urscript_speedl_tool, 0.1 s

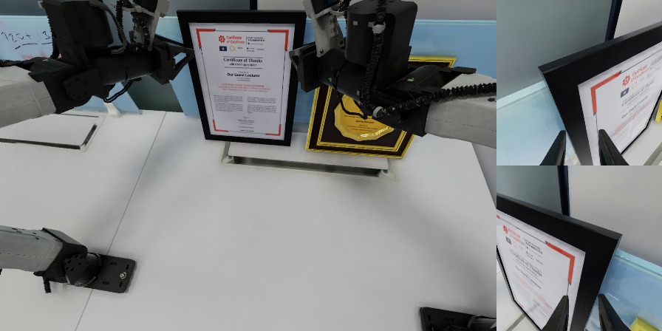R 82 301 427, -43 28 86, 89 -3 45, 29. L -160 301 460, 64 33 69, 73 2 -68, 31. Camera 568, -6 87 50, 100 7 0

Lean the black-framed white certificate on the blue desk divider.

speedl(in_tool([-0.093, 0.205, -0.040, -0.75, -0.38, 0.03]), a=5) # right
rq_move(180) # right
speedl(in_tool([0.005, -0.117, -0.052, 0.42, -0.02, -0.06]), a=5) # left
rq_move(175) # left
